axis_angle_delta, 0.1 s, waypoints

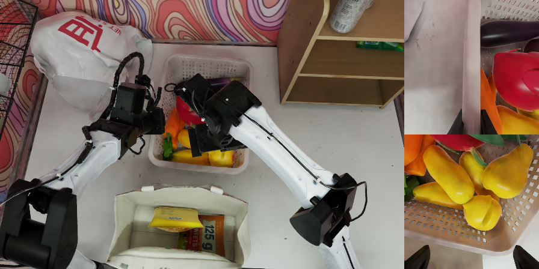R 320 13 156, 7 3 -100, 22 -98 -1, 85. L 425 174 92, 55 -28 -79, -8 -96 28, 15. Camera 32 44 905, 39 1 -92, 4 -100 1

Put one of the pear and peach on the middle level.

right position: 0.8 -0.6 -2.0; rotation: -0.60 0.49 -0.63 3.6; gripper: 8.6
left position: 0.0 0.0 0.0; rotation: 0.70 0.46 0.55 0.4; gripper: 0.9
